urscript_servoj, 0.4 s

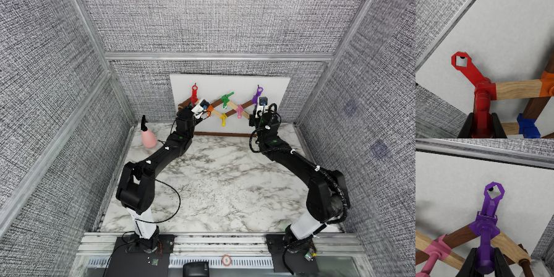R joints 20 96 73 22 22 -6, 515 -185 342, 100 -5 0, -5 -99 13, 19. L joints -23 103 81 22 -20 43, 536 133 339, 100 -7 -1, -5 -72 -69, 19. Camera -124 59 886, 64 0 -77, 0 -100 0
servoj([0.3533, 1.6703, 1.2768, 0.3778, 0.3914, -0.1039]) # right
rq_move(202) # right
servoj([-0.4058, 1.7980, 1.4100, 0.3868, -0.3541, 0.7566]) # left
rq_move(202) # left

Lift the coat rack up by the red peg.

servoj([0.3564, 1.6998, 1.3168, 0.3547, 0.3949, -0.1144]) # right
rq_move(255) # right
servoj([-0.4124, 1.8199, 1.4436, 0.3805, -0.3607, 0.7487]) # left
rq_move(240) # left
